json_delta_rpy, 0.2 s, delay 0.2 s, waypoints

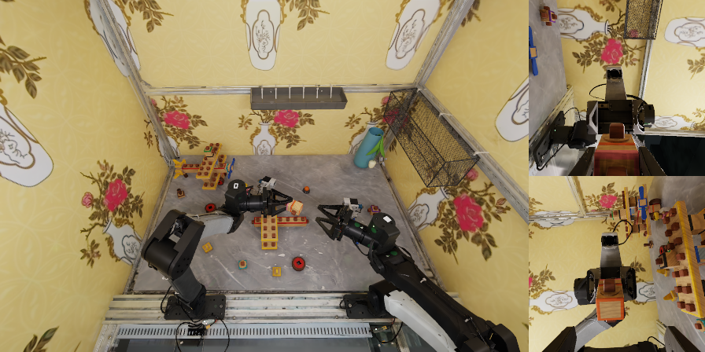R 234 -121 237, 57 82 -8, -9 -3 -100, 63. L 279 -16 242, 0 -100 0, 5 0 100, 30. Camera -141 58 882, 65 1 -76, 0 -100 -2

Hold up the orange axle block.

{"right": {"position": {"x": -10.8, "y": 18.6, "z": 6.6}, "rotation": {"roll": 1.9, "pitch": -2.3, "yaw": 4.5}}, "left": {"position": {"x": 0.6, "y": 0.5, "z": -3.1}, "rotation": {"roll": 0.8, "pitch": 0.7, "yaw": 0.2}, "grip": 0.00}}
